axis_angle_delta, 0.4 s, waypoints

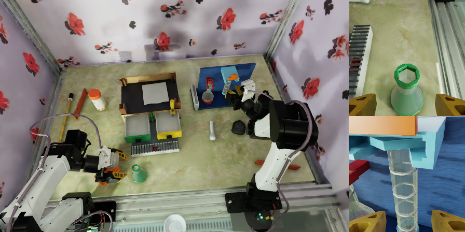R 443 -299 114, 92 38 -10, 38 -93 -3, 37. L 126 156 118, 0 -87 -50, -100 0 1, 50. Camera -117 -19 841, 52 -2 -85, -7 -100 -2

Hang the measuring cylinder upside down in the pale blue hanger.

right position: -1.9 -0.5 1.4; rotation: -0.35 -0.86 0.38 2.5; gripper: 3.8
left rotation: 0.05 0.86 0.51 0.1; gripper: 5.1
